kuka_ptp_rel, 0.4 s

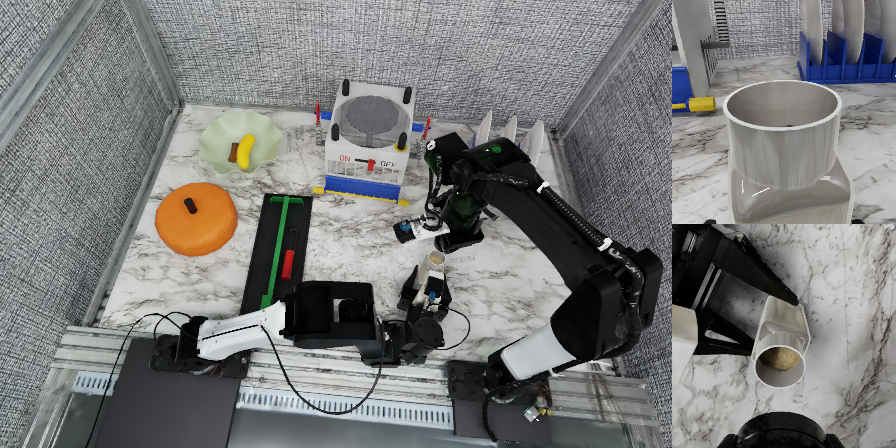R joints 30 90 82 -82 0 -78, 235 -172 179, 1 0 -100, 95 30 1, 40. L joints -82 147 72 69 -70 -5, 219 -168 43, 97 -23 -3, -23 -97 -1, 59. Camera -161 22 871, 51 3 -86, 9 -100 1

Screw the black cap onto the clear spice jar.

R: GRIP(0.0)
L: PTP_REL {A1 -0.01, A2 0.00, A3 0.04, A4 -0.04, A5 -0.09, A6 -0.04}
L: GRIP(0.0)
